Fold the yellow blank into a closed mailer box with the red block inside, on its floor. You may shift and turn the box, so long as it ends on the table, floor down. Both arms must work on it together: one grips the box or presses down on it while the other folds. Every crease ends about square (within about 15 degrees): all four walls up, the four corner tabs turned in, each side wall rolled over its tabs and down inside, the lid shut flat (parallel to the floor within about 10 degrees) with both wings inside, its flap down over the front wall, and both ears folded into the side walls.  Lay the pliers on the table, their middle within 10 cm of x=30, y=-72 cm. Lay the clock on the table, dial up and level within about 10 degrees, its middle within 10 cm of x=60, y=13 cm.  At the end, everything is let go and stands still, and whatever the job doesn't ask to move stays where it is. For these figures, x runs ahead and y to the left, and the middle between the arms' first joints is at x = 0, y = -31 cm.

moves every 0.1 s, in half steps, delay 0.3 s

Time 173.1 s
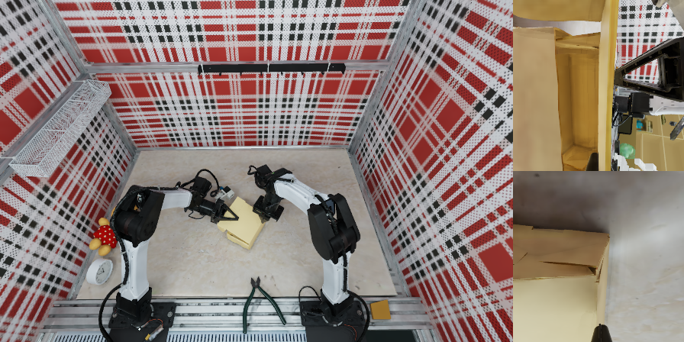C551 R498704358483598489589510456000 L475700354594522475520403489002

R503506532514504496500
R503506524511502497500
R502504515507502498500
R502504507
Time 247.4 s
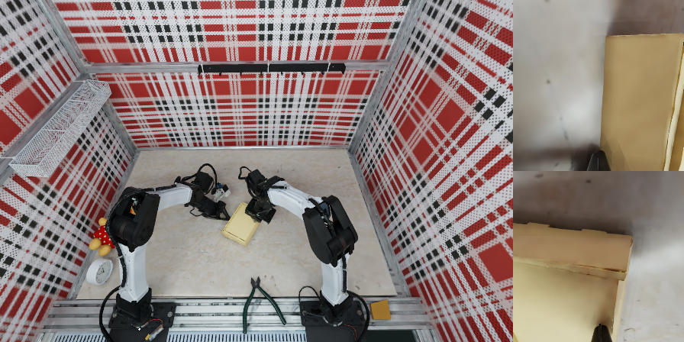C551 R491707361481598502589518458000 L464714362564576494570438465000

R503502497 L502488507
R503502497 L502488507
R503502497 L503490508
R503502497 L503490508
R503502497 L502490507
R503502497 L502492507
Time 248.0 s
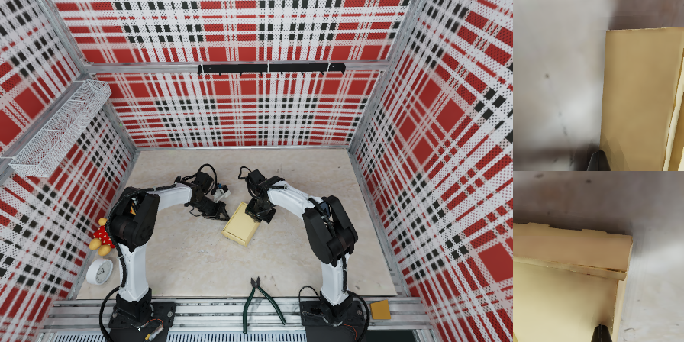C551 R491707361481598502589518458000 L464714362564576493570438465000

R503502497 L502494504
R503502497 L502494504
R503502497 L500494503
R503502497 L500494503
R503502497 L504494501
R503502497 L510494498501498499500
R503502497 L515494495
R503502497 L516496491
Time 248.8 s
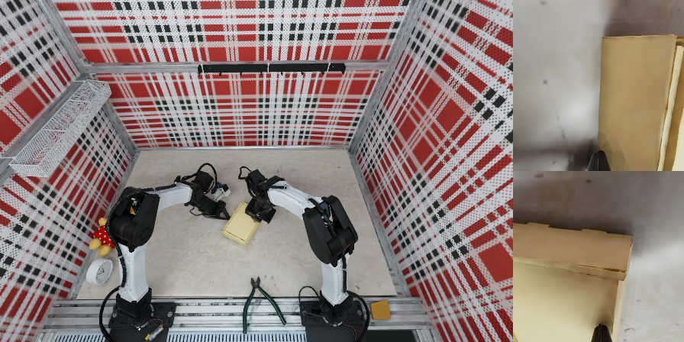C551 R491707361481598502589518458000 L465713363565576494570438464000

R503502497 L515502486
R503502497 L513504485
R503502497 L509508484
R503502497 L505510486
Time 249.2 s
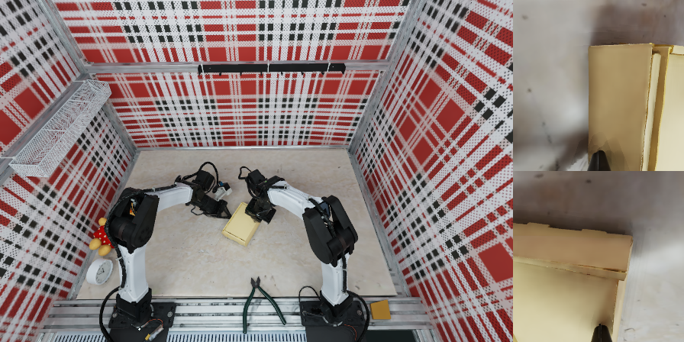C551 R491707361481598502589518458000 L467711363565575495569438463000

R503502497 L501512487495498503500
R503502497 L498514487495498503500
R503502497 L498514487495498503500
R503502497 L498514487495498503500
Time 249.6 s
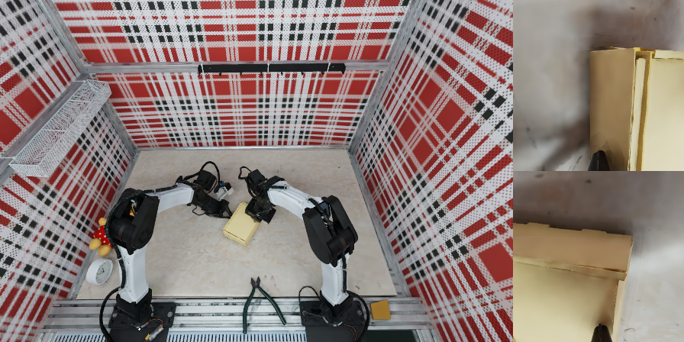C551 R491707361481598502589518458000 L468711362566575496569438462000

R503502497 L498512487495498503500
R503502497 L498510490
R503502497 L497506495
R503502497 L497504497
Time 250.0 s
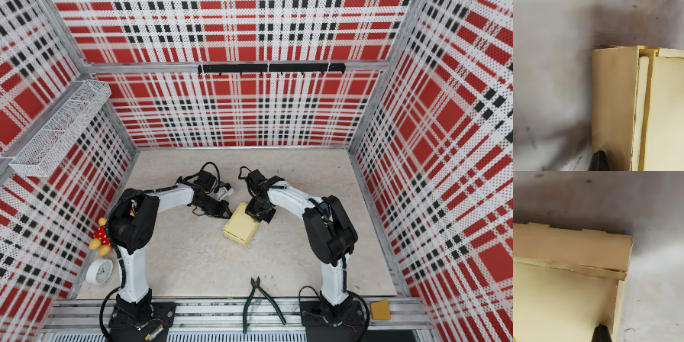C551 R491707361481598502589518458000 L468712362566575495569438463000

R503502497 L496502499
R503502497
R503502497
R503502497
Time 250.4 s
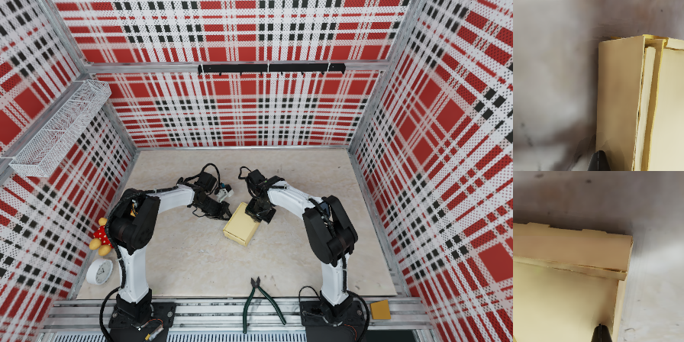C551 R491707361481598502589518458000 L468712361565576494569437464000

R503502497 L492498506501502501500
R503502497 L486494509
R503502497 L471482514
R503502497 L459470522504504498500
R505474494 L445440523
R508448491 L441412515503502497500
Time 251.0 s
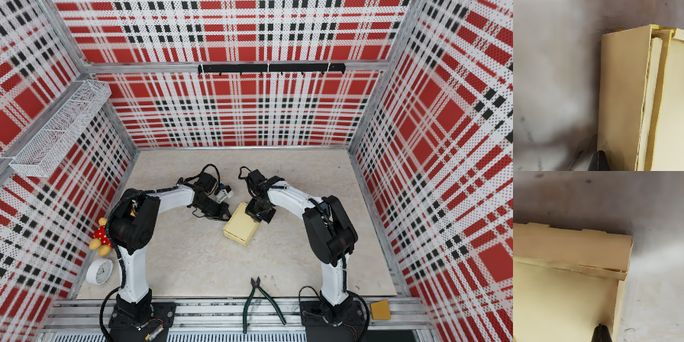C551 R491707361481598502589518458000 L467713359564576492570438465000

R508426491 L446402465504504496500
R503404497 L449404419505504494500
R494406510507500504500 L447422376501504496500
R492418512509500505500 L446440359496504496500
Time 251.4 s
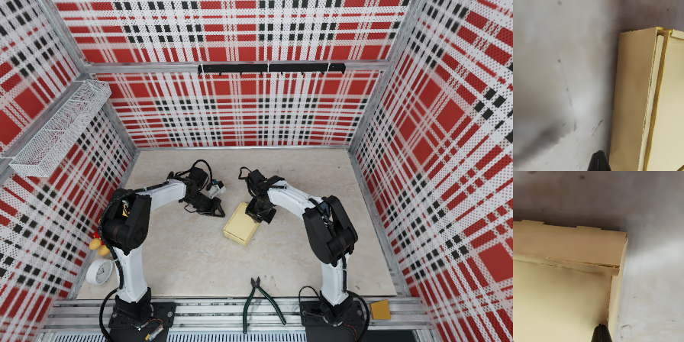C551 R492706358484599498589514457000 L458703363564577495571439465000

R496438507509500505500 L453454378496502496500
R498450506509500505500 L460464395496502496500
R495452509512500505500 L472478427494502498500
R494452510512500505500 L479490449493502496500
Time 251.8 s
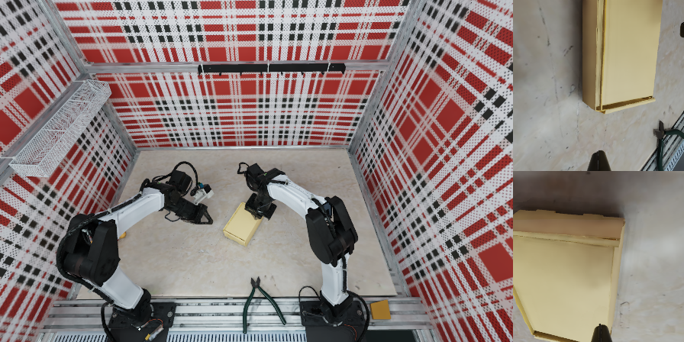C551 R492700359484599497590513457000 L449690340564577497570440463000

R492452512513500506500 L489502474493502496500
R494452513513500506500 L494506486493502496500
R492456512513500506500 L500502494496502496500
R495462509510500506500
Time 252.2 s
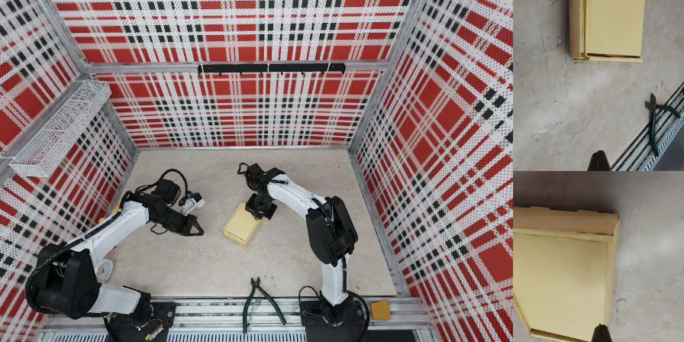C551 R492699359485599497590512457000 L446687332564577496571440463000

R496476504506500502500
R499492501
hold
R501508499
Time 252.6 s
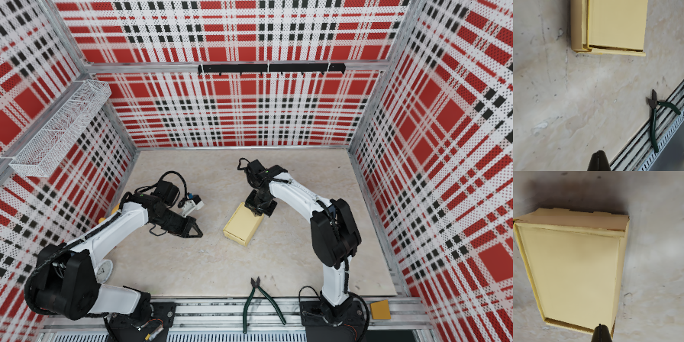C551 R491693360482598502589518458000 L446688331564577495570439463000

R500508500
R500508500
R500508500
R500506500
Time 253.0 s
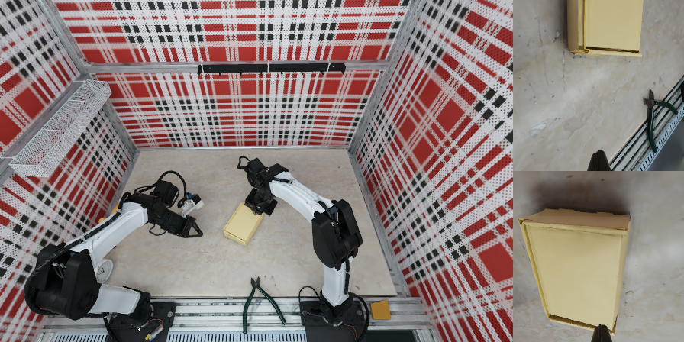C551 R491692360482598503589517458000 L446687332565576495569438463000

R500506500
R500506500
R500506500
R500506500
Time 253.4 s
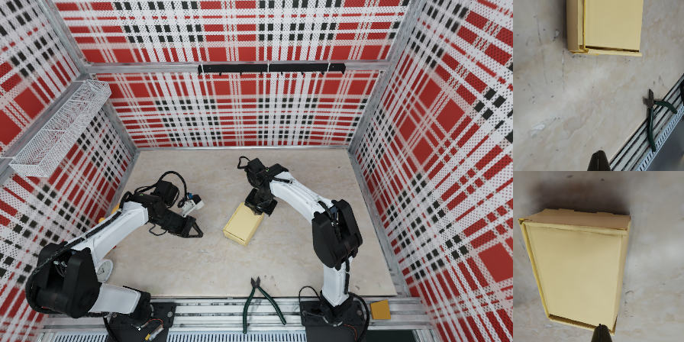C551 R491693360482598502589517458000 L446688332565575494569438463000

R500506500
R500506500
R500504500
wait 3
R501488469503480497532 L476488497489476506540
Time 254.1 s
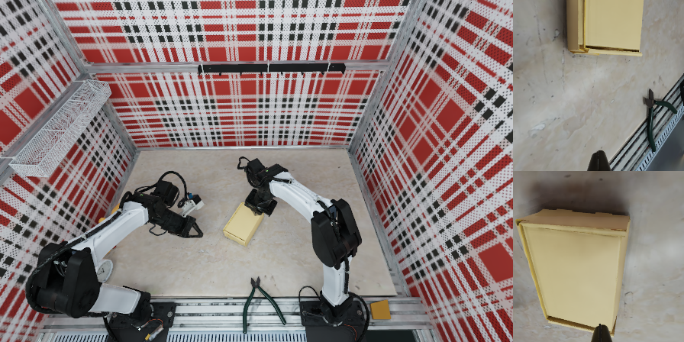C551 R491693360483598502589517458000 L446688332565575494569438463000

R505474437507460493532 L453474496478452510540
R507466383509430487521 L415460494464418516540
R508454344512410487500 L391450494456396522517
R513458326515398486500 L378450490450382523510
R520474327515394486500 L379456486449378521500
R533504334515394484500 L382466476447376517500
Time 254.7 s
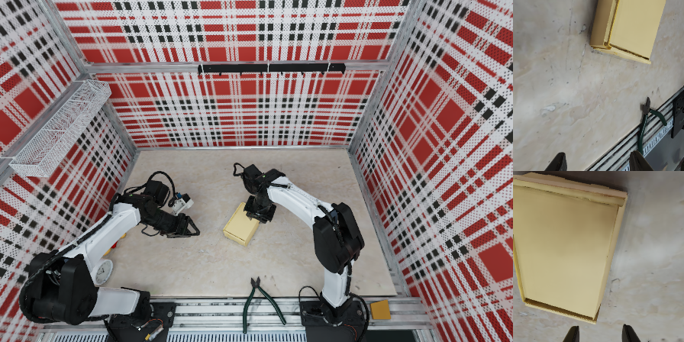C551 R489691342488599500599512489032 L433682332561579508579439503054

R539526339513394482500 L388470470447374514500
R543538359512402484500 L396476464450372511500
R542542377511412488500 L403482459451372510500
R536538414508436491500 L412490451452370508500
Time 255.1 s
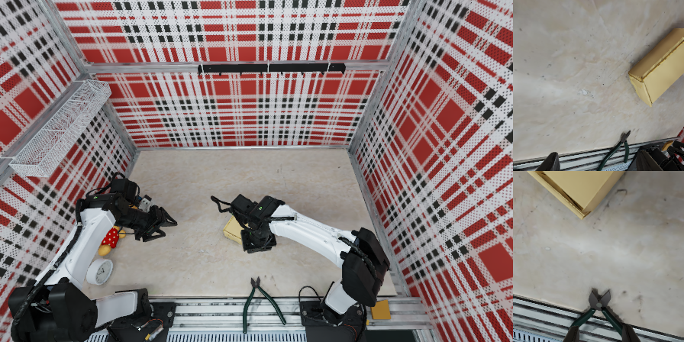C551 R491692309496600501590503544032 L415675331546586522561452563055

R528534439507454493500 L420494448454368507500
R512516471504474498500 L424502443455368505500
R504506490504486501500 L424508441456368504500
R500498500504494504500 L406512438461370505500
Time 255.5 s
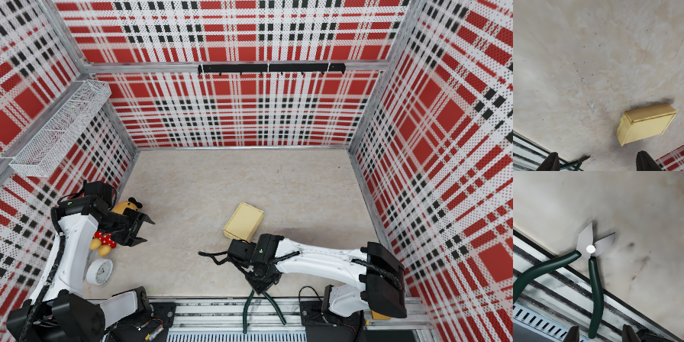C551 R497699292504600502570496571032 L404674327531592525518468593055

R500496500503496505500 L388514433465374506500
R500496500502496504500 L363516429466378508500
R501496499 L351518427468384506500
R503496500 L359520433471400506500
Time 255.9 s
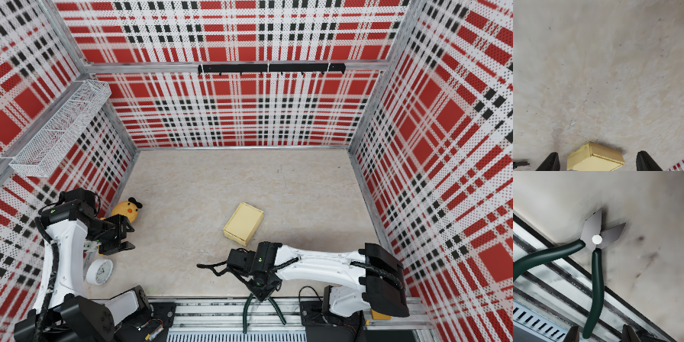C551 R497700291505600503567494574032 L390675320516596524455486588055

L373516441475414504500
L410514454480440504500
L436510464483456504500
L467506476489476503500
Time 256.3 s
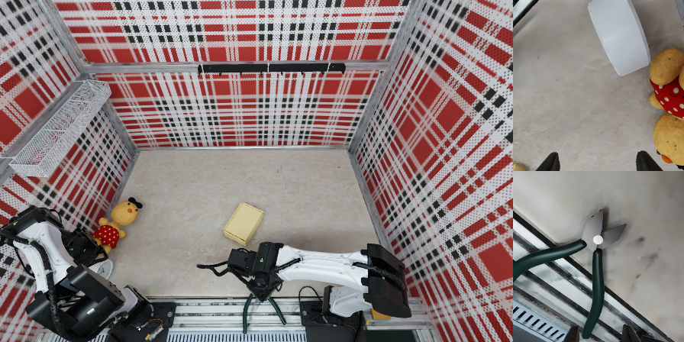C551 R497700291503600504567495575032 L367678311506599515414498551055

L483502483490486505500
L492498488493492505500
L494496489493494505500
L494496489493496505500
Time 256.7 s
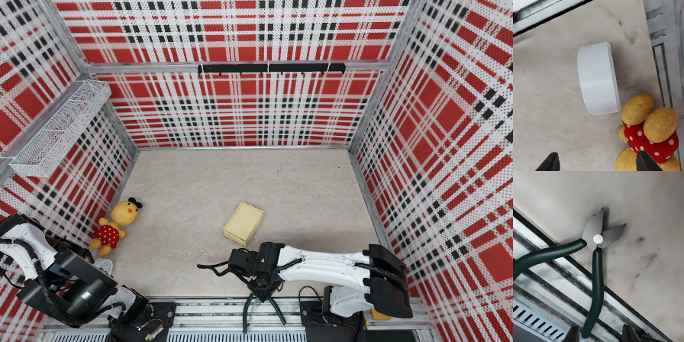C551 R497700291503600504566495575032 L360680308505599512407500536055

L494496489493496505500
L495498490495496503500
L498498493
L501498496
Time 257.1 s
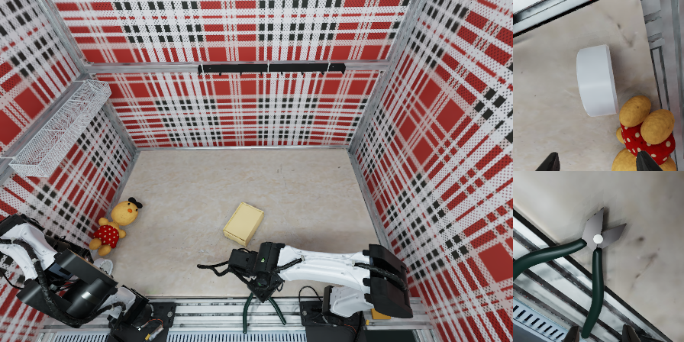C551 R497700291503600504566495575032 L359680307504599511406499535055

hold
hold
hold
hold
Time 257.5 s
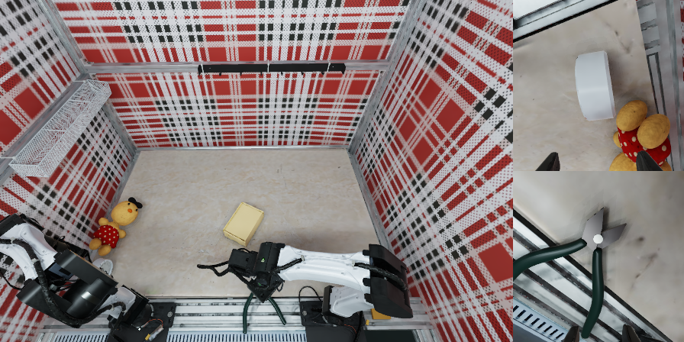C551 R497700291503600504566495575032 L359680306502600509406499533055

R490524499502502504500 L493522502502482504500
R483548498502502510500 L480544504506462508500
R486572495503502508500 L483572504505462507500
R486582495502502507500 L488590505503470505500
R490574496500502503500 L496582504501484501500
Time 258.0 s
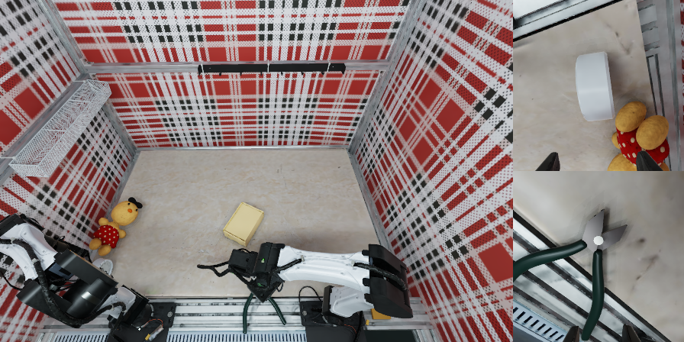C551 R498703290502600504566495575032 L358682306501600510404498527055

R497564497499502499500 L502570504500494500500
R493536499 L500544506
R490518499 L499528507
R489506501 L499518504
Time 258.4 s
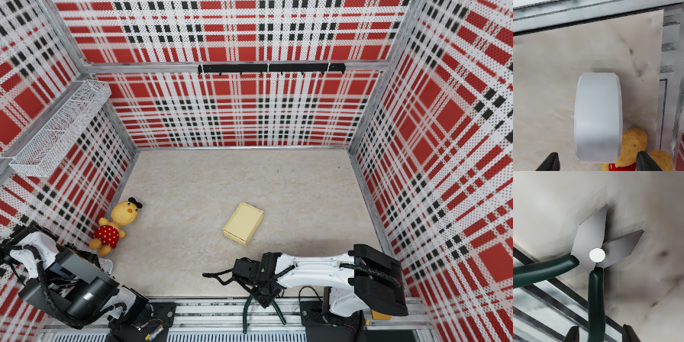C551 R500716289504600504566494575032 L359694305501600509401499515055

R493504499 L500516503
R497504497 L504516501
R499504499 L506516500
R500504497 L506514500
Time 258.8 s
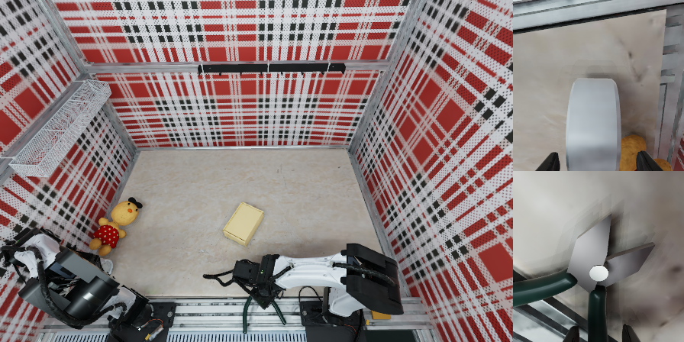C551 R498717289502600504566495575032 L358695306499599510401498515055

L504508501
L501504501
hold
hold
